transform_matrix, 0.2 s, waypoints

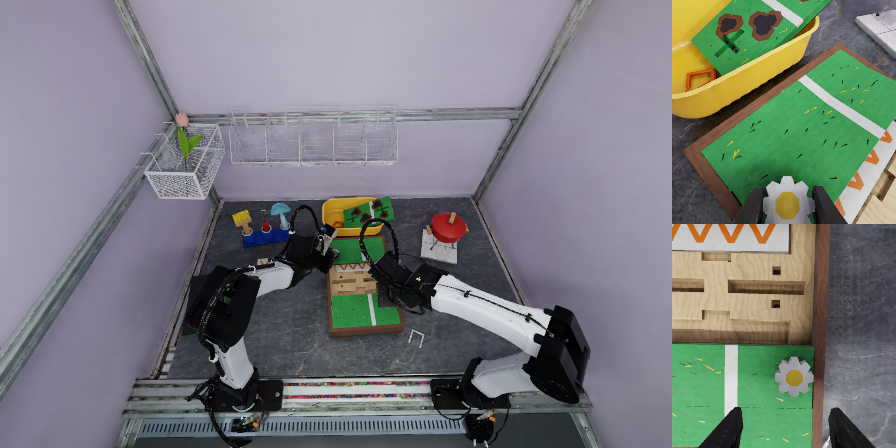R 236 -104 122, 40 3 -92, 7 -100 -1, 50. L 408 63 87, 58 -59 -56, -66 -75 11, 30. Camera -118 54 877, 64 0 -77, -1 -100 -1
right matrix: 0.915 0.069 0.399 0.236 0.061 -0.998 0.033 -0.104 0.400 -0.006 -0.917 0.122; gripper: 0.050
left matrix: 0.479 -0.656 0.584 0.408 -0.304 -0.748 -0.590 0.063 0.824 0.105 -0.557 0.087; gripper: 0.030

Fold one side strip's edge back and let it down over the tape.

right matrix: 0.906 0.062 0.418 0.234 0.055 -0.998 0.028 -0.110 0.419 -0.002 -0.908 0.125
left matrix: 0.429 -0.652 0.625 0.409 -0.326 -0.757 -0.566 0.065 0.842 0.039 -0.538 0.088; gripper: 0.028
